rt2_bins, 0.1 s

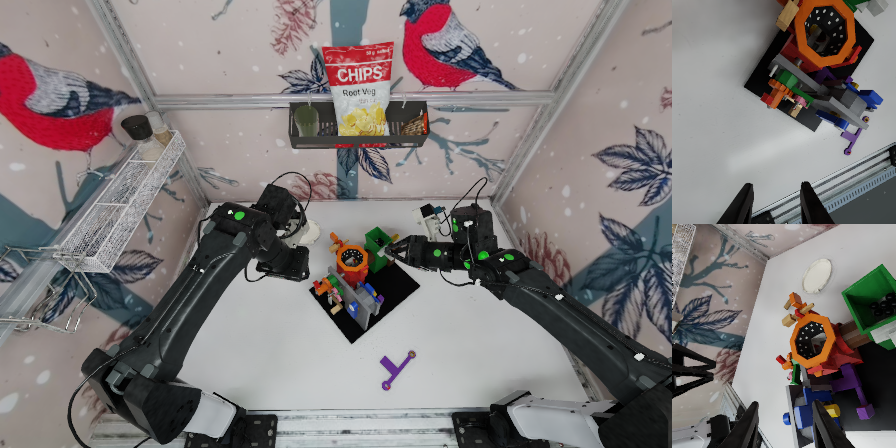R 329 -78 247, 41 78 -48, 27 -61 -75, 39. L 279 149 242, 18 -29 -94, -31 -92 22, 32. Camera -51 62 798, 65 0 -76, -1 -100 -1

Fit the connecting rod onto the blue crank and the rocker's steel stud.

0 131 127 129 135 128 128 140 125 120 124 130 131 121 162
